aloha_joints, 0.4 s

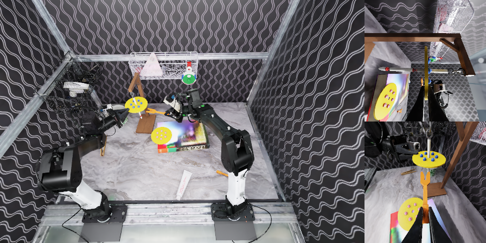R joints 24 112 96 -21 -45 -29, 434 12 242, 24 88 -42, 97 -26 2, 12. L joints 7 94 49 46 51 -92, 447 227 254, 72 -70 0, 0 1 100, 5. Camera -126 -70 867, 63 0 -78, -1 -100 -1
[0.124, 1.646, 0.862, 0.801, 0.897, -1.609, 0.06, 0.414, 1.955, 1.674, -0.365, -0.787, -0.514, 0.13]

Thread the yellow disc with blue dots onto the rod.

[0.127, 1.647, 0.855, 0.800, 0.902, -1.607, 0.00, 0.470, 2.056, 1.804, -0.390, -0.706, -0.457, 0.00]
